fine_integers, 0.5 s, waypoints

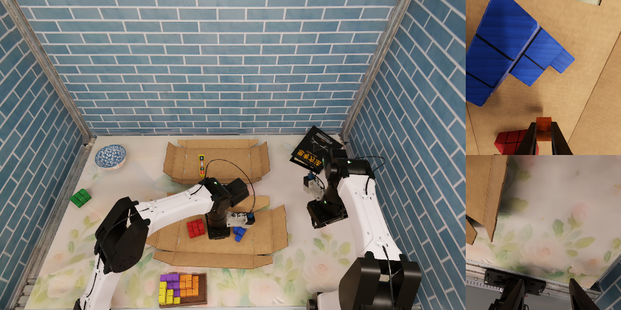R 231 -326 169, -2 0 -100, 34 -94 -1, 44. L 256 -24 44, 0 0 -100, -99 -14 0, 16. Camera -119 -62 895, 64 -1 -77, -1 -100 0
23052,-32556,16902,-30863,-5473,225,4427,25588,-2352,4402,-23666,20654,-95,1606

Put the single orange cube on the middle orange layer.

23082,-32571,16981,-30807,-5684,198,4294,17565,3493,10839,-23725,20611,120,1039
